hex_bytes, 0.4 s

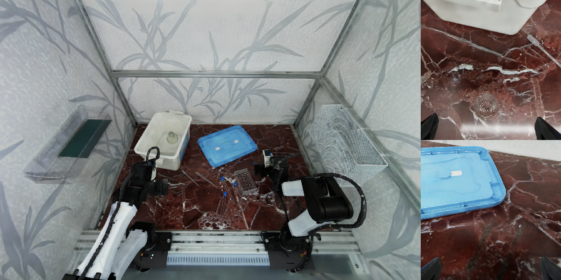R 295 820 523, -15 48 86, 98 -5 20, 95. L -252 748 351, 1 84 54, 100 -1 0, 93. Camera 884, 0 77 64, 100 0 0

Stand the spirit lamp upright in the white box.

80080080080080080000077B80F84080180D7F7055
